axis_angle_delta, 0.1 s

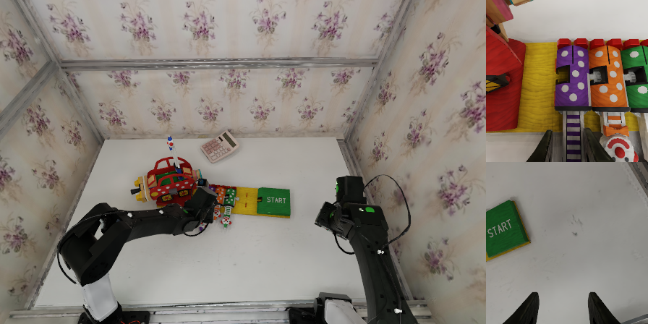R 237 -332 162, 42 -5 -91, -47 -87 -16, 50. L 365 73 33, 65 -6 -76, -13 -99 -3, 30. Camera -126 -59 878, 65 -2 -76, -2 -100 1

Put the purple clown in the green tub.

right rotation: -0.92 0.38 -0.07 0.1; gripper: 5.0
left position: 0.6 -0.6 -0.5; rotation: -0.69 0.22 -0.69 1.4; gripper: 3.0
